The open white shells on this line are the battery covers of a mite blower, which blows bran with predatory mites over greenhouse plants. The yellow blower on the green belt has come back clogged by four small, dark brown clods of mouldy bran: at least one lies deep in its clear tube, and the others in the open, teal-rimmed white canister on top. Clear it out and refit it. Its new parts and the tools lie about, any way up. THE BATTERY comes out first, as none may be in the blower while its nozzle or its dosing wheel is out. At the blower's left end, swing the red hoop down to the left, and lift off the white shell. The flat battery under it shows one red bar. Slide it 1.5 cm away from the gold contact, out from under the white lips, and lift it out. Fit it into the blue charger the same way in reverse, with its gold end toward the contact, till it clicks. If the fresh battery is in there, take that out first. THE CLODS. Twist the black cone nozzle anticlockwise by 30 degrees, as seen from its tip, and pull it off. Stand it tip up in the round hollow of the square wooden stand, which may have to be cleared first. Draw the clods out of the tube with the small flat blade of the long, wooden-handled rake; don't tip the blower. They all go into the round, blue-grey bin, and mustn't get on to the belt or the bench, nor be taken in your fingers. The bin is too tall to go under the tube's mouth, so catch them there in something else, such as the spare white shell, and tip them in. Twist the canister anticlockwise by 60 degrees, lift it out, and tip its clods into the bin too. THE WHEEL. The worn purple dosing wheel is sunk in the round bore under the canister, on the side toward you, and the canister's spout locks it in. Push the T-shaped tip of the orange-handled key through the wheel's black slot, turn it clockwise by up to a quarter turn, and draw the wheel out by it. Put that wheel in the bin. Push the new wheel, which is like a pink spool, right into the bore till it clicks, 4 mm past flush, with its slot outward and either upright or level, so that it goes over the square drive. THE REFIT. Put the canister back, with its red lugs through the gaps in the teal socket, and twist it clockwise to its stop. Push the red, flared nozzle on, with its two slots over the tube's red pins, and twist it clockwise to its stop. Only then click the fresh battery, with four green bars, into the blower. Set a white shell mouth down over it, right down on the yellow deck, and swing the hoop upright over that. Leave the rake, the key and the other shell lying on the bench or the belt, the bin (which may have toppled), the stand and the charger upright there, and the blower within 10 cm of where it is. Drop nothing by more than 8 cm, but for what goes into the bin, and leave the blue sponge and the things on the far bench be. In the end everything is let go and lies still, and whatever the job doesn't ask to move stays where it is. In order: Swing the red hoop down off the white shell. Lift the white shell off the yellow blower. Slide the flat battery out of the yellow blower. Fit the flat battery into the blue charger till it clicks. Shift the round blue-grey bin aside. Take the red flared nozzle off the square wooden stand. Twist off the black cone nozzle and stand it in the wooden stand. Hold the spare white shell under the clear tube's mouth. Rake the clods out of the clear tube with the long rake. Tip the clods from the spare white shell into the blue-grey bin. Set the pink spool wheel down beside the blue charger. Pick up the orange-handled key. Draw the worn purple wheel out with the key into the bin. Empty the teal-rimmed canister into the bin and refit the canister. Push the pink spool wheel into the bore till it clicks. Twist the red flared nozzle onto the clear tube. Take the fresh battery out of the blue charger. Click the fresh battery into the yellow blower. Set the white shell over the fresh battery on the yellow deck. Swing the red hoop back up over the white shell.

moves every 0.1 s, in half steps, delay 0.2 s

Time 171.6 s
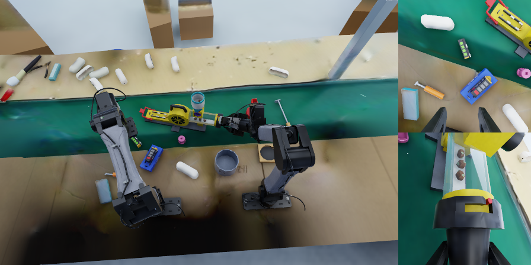C561 R527731390434556550521450584043 L426689352485593534592500539036

R526500496
R525500494
R525500494
R527500495
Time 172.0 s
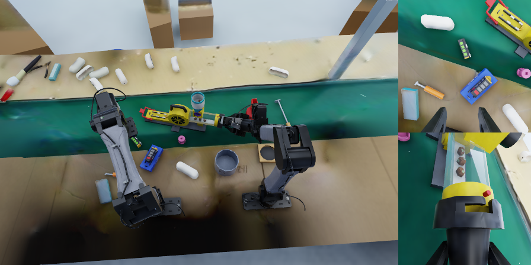C561 R529731390433556549521451584043 L426689352485593534592500539036

R525500494
R521500497
R510492497
R503488498507498500490
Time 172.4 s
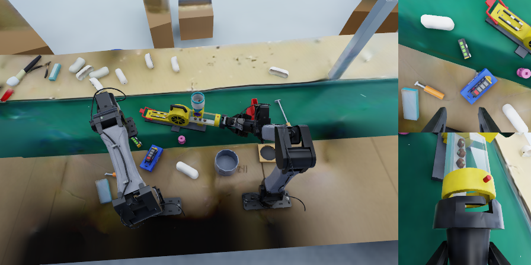C561 R532733389434558549522452585043 L426689352485593534592500539036

R503486501507498500490
R503486501507500500490
R501484502507500500490
R501484502508500502490
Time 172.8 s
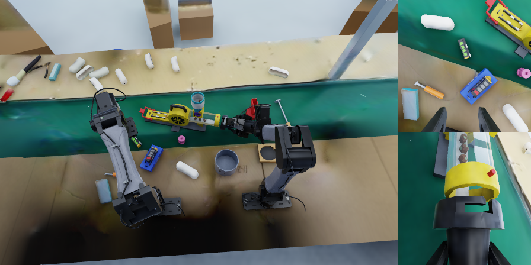C561 R533733388435559548521453586043 L426689352485593534592500539036

R500482504508500502490
R500486507507500500490
R497488507505498501490
R497490507
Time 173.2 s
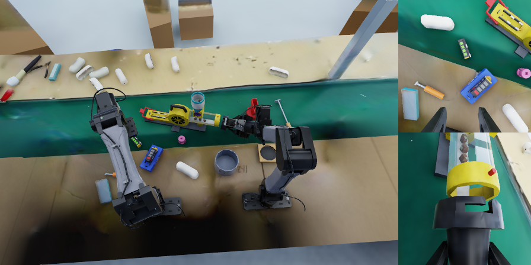C561 R533733388435558549522452585043 L426689352485593534592500539036

R497492507
R497492507
R498492504
R498494504
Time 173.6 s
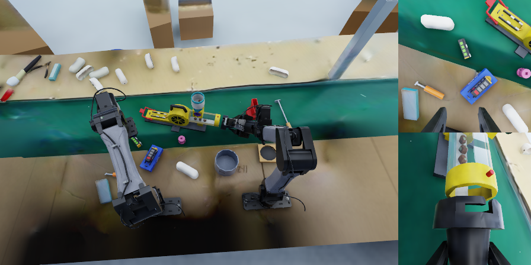C561 R533732388435558550521451585043 L426689352485593534592500539036

R498494504
R498494504
R499496503
R500496504
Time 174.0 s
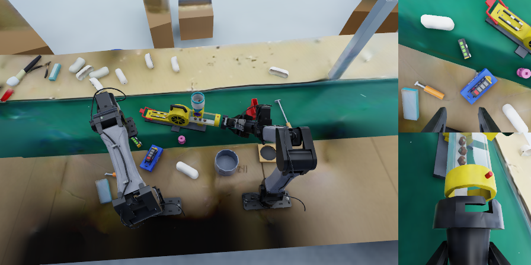C561 R533732388435557550521451584043 L426689352485593534592500539036

R500496504
R500496504
hold
hold
hold
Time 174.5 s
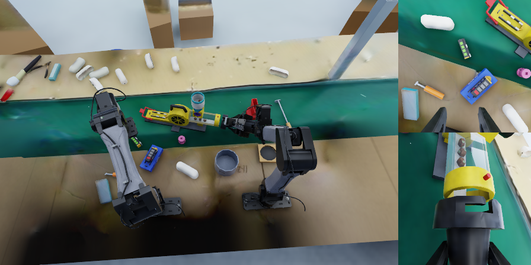C561 R533732388434557550521450584043 L426689352485593534592500539036

hold
R515504491494502501490
R528508481489504504490
R537508476470518516490
R534510468453530523490
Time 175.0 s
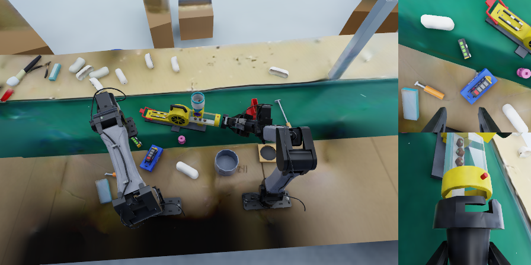C561 R534731389435556551522450584043 L426689352485593534592500539036

R531512458436540534490
R533512454428548539490
R534510452423552542490
R531508451421554543490
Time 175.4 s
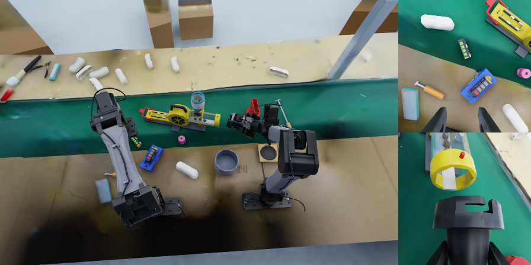C561 R540730388436557552535462585043 L426689352485593534592500539036

R526504450421554543490
R525502448422556545490
R522502447422556545490
R522502447422556545490
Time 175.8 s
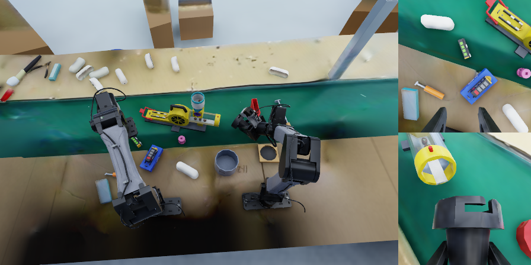C561 R548729384439561550564501577042 L426689352485593534592500539036

R519500446424556544490
R519498446424556544490
R518496445424558544490
R518494445424558544490
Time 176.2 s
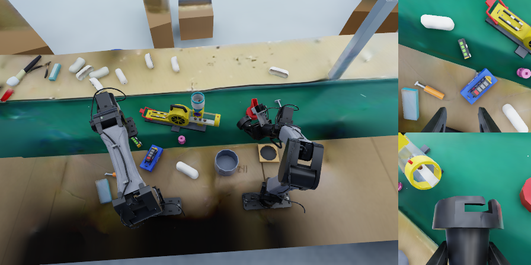C561 R553727379441565548579535550042 L426689352485593534592500539036

R517494443425560543490
R516494441425560543490
R516492441428560543490
R516492441428562543490
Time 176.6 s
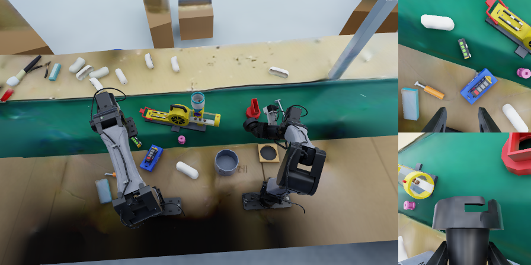C561 R559725375443568546580559513042 L426689352485593534592500539036

R516492441428562543490
R513490441428562543490
R512492442428562543490
R511492440428562543490
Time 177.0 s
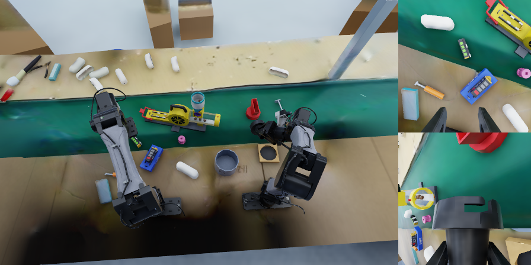C561 R564722371444569546568570477042 L426689352485593534592500539036

R509492441428562543490
R509494441428564543490
R507496442428564543490
R506498440428564543490
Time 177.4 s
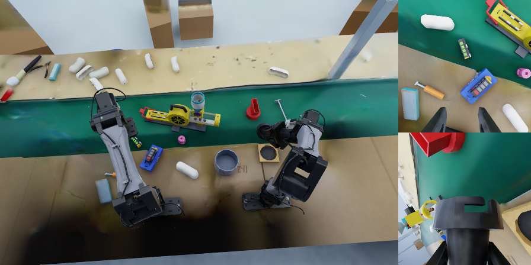C561 R570719366446571545538568438043 L426689352485593534592500539036

R505500443429564545490
R504502444427562546490
R500508449426562547490
R496514451425560550490
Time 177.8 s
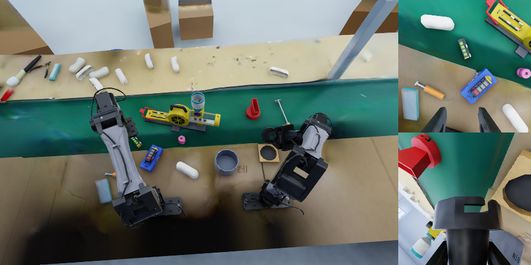C561 R574717362446571545502555416043 L426689352485593534592500539036

R495524454425558550490
R494530455426556552490
R493534462435546544490
R494536466446538537490
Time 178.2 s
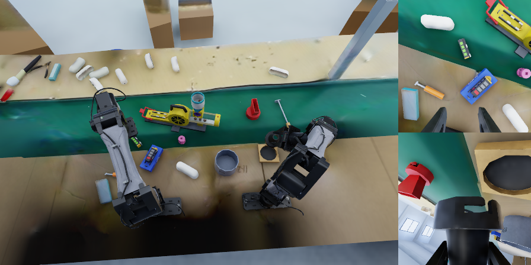C561 R577717360446571544468531410043 L426689352485593534592500539036

R487546466456522529490
R480556463467510522490
R476550463471504518490
R474542464474502515490
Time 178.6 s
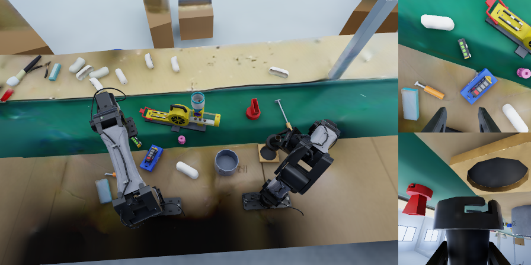C561 R579720359444571543451513414043 L426689352485593534592500539036

R478530467476502514490
R478528467478500513490
R475528466476500514490
R475528466476500514490
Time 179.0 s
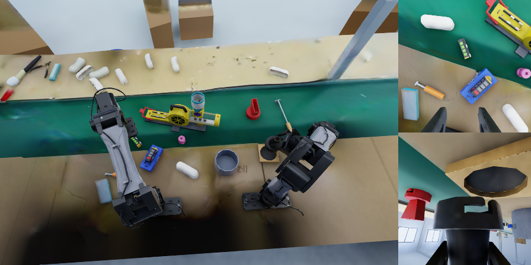C561 R579723358444571542450512414043 L426689352485593534592500539036

R479524468478500513490
R483514475483500510490
R487504482488500507490
R490500487491500505490
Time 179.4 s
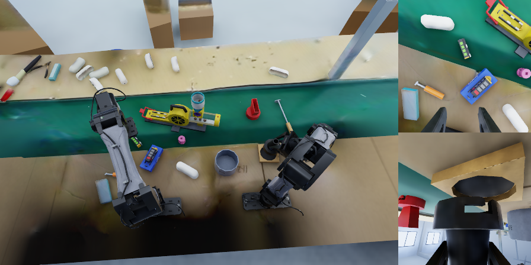C561 R577726356441571538450505414043 L426689352485593534592500539036

R492498491495500503490
R495498496
R496500498
hold
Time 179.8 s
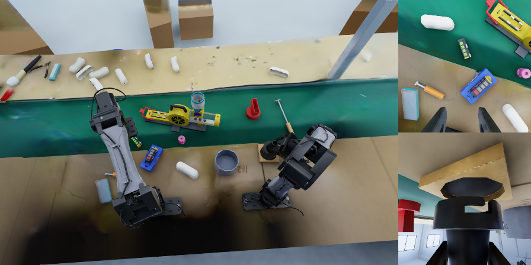C561 R576726354440572535449500414043 L426689352485593534592500539036

hold
hold
hold
R503504505502502496490
